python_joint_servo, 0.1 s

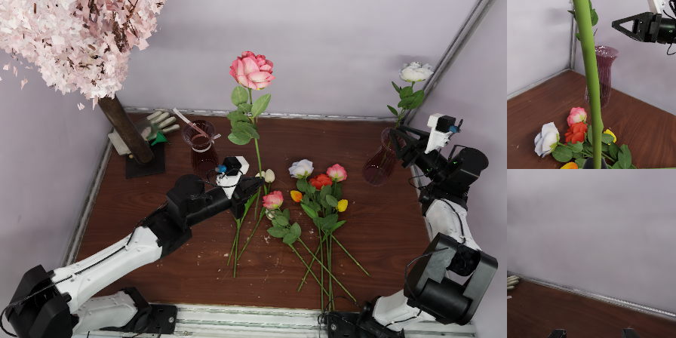R joints -27 91 58 34 -59 14, 445 -370 316, 85 53 -1, 51 -83 -23, 31. L joints -42 70 46 19 15 -4, 279 -2 308, 54 -83 -10, -83 -55 11, 0. Camera -91 4 959, 53 1 -85, 4 -100 1
right.servo_j([-0.468, 1.596, 1.019, 0.598, -1.036, 0.250])
right.gripper.move(0.031)
left.servo_j([-0.724, 1.220, 0.796, 0.324, 0.264, -0.066])
left.gripper.move(0.000)

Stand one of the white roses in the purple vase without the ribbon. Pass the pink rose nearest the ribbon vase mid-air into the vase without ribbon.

right.servo_j([-0.424, 1.484, 0.927, 0.603, -1.057, 0.251])
right.gripper.move(0.032)
